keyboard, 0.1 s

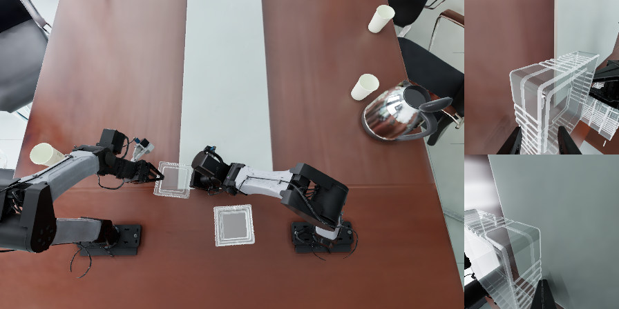R -125 862 170, -64 77 4, 76 64 -10, 0. L -245 841 181, 71 70 -10, 70 -72 -5, 37. Camera 874, 1 95 30, 100 -1 0

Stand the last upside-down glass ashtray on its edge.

R> z2 L> d3 r6 j2 x1
